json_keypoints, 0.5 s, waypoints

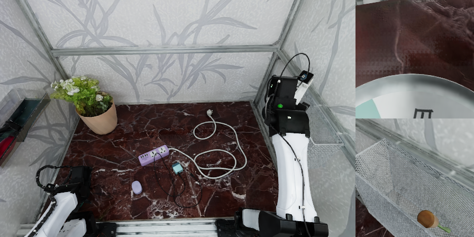R 300 -449 436, 58 -71 -39, -77 -64 3, 54. L 127 418 43, 14 60 -79, 98 -20 3, 79. Camera -151 -55 896, 65 0 -76, -2 -100 -1
{"right": {"points": [229.9, -363.5, 482.5, 328.4, -425.1, 434.6, 271.3, -472.8, 436.6]}, "left": {"points": [110.0, 346.1, 137.4, 176.0, 408.1, 44.3, 78.7, 427.8, 41.4]}}

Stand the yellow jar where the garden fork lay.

{"right": {"points": [230.0, -363.7, 481.7, 328.7, -424.8, 433.6, 271.1, -473.2, 435.5]}, "left": {"points": [108.6, 346.5, 136.3, 179.9, 409.4, 44.2, 70.2, 430.7, 41.7]}}
